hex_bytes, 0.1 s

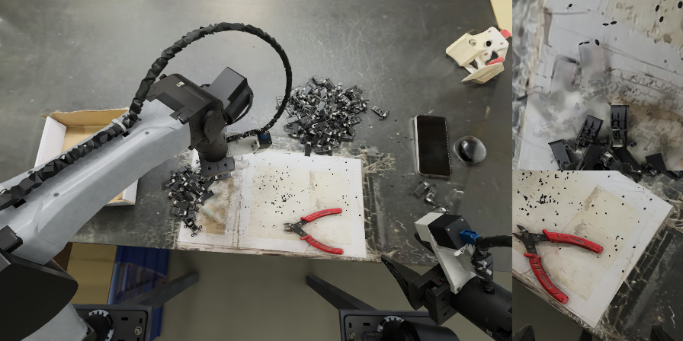R 244 403 -11, -32 78 54, 87 0 50, 69. L -81 505 180, 2 100 4, 23 3 -97, 26. Camera 571, 0 95 30, 100 0 0

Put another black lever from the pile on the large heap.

80080080080080080040B7FA8008027F47FE804B69
